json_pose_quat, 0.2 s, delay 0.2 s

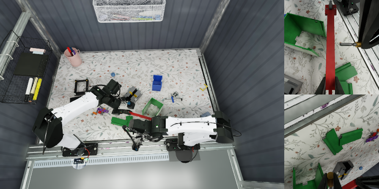R 84 -41 122, 32 35 -88, 29 85 44, 10. L 171 5 132, -23 -65 -72, -94 34 -1, 14. Camera -146 -48 965, 46 -3 -89, -5 -100 0
{"right": {"position": [0.084, -0.041, 0.122], "rotation": [0.129, 0.182, 0.952, 0.208], "gripper": 0.010}, "left": {"position": [0.171, 0.005, 0.132], "rotation": [0.301, 0.530, -0.762, 0.219], "gripper": 0.014}}

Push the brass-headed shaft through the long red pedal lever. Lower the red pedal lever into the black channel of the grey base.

{"right": {"position": [0.088, -0.035, 0.129], "rotation": [0.121, 0.178, 0.948, 0.233], "gripper": 0.004}, "left": {"rotation": [0.300, 0.530, -0.762, 0.219], "gripper": 0.000}}
